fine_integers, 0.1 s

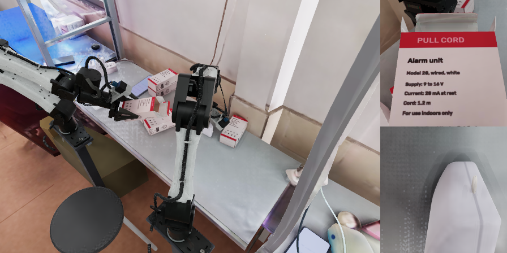R 371 -88 43, -1 9 -100, -100 -4 1, 31. L 187 77 143, 63 -67 -40, -77 -61 -19, 65. Camera -179 -510 750, 51 45 -73, 66 -75 0
37053,-8846,4283,-22203,21413,1063,3084,18744,7680,14255,20804,-11684,14881,6528

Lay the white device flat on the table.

37034,-8836,4524,-22203,21411,1064,2503,18750,7678,14262,20819,-11681,14879,6238
